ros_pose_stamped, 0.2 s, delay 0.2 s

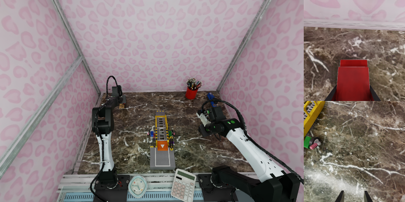R 250 -241 163, 40 14 -91, 34 -94 1, 28. L 608 330 61, 69 4 -72, 5 -100 0, 40. Camera -122 59 876, 65 1 -76, -1 -100 -2
right_pose: {position: {x: 0.2499, y: -0.2406, z: 0.1627}, orientation: {x: -0.961, y: -0.170, z: -0.214, w: 0.035}}
right_gripper: {position: 0.0284}
left_pose: {position: {x: 0.6077, y: 0.3303, z: 0.0607}, orientation: {x: -0.927, y: -0.025, z: -0.374, w: 0.012}}
left_gripper: {position: 0.0397}

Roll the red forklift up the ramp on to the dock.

right_gripper: {position: 0.0276}
left_pose: {position: {x: 0.6073, y: 0.3302, z: 0.0863}, orientation: {x: -0.926, y: -0.025, z: -0.377, w: 0.012}}
left_gripper: {position: 0.0267}
